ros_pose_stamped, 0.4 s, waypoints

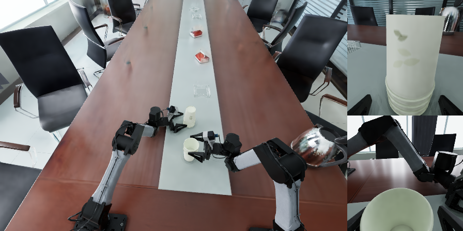R 337 -4 110, 9 100 -2, 100 -9 -3, 93. L 558 41 32, 27 -96 -7, -96 -27 2, 94. Camera -94 65 810, 66 4 -75, 8 -100 2
right_pose: {position: {x: 0.3370, y: -0.0035, z: 0.1104}, orientation: {x: -0.533, y: -0.475, z: -0.510, w: 0.480}}
right_gripper: {position: 0.0932}
left_pose: {position: {x: 0.5576, y: 0.0411, z: 0.0316}, orientation: {x: 0.587, y: -0.438, z: 0.539, w: 0.417}}
left_gripper: {position: 0.0937}

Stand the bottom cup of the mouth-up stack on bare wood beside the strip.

right_pose: {position: {x: 0.3362, y: -0.0032, z: 0.1043}, orientation: {x: -0.527, y: -0.476, z: -0.511, w: 0.483}}
right_gripper: {position: 0.0945}
left_pose: {position: {x: 0.5242, y: 0.0999, z: 0.0679}, orientation: {x: 0.565, y: -0.452, z: 0.545, w: 0.423}}
left_gripper: {position: 0.0946}
